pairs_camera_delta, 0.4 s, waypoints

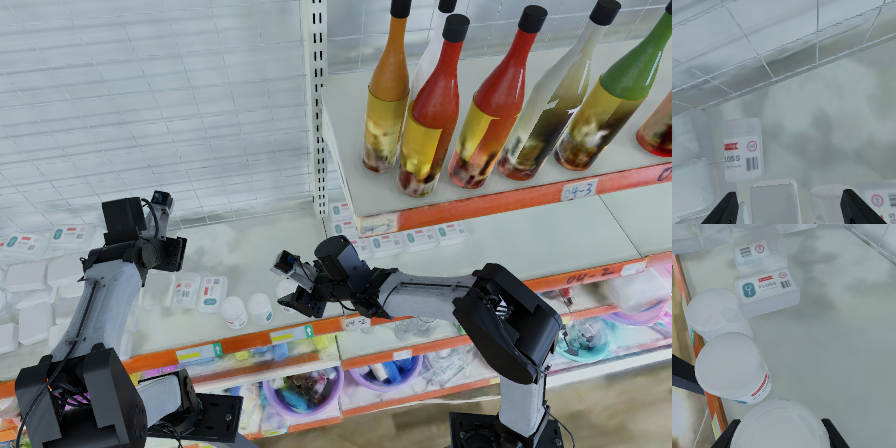R -103 144 872, -80 17 58, 26 -76 59, 49. L -363 48 866, -12 -5 99, 97 19 13, 64. Camera 885, 2 -55 -83

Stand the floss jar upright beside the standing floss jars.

R: position x=-7 y=+12 z=+7 rotation rx=+4.3 ry=-1.1 rz=+2.1 grip=-44 | L: position x=-46 y=+4 z=+19 rotation rx=-8.1 ry=-9.1 rz=-1.6 grip=-1
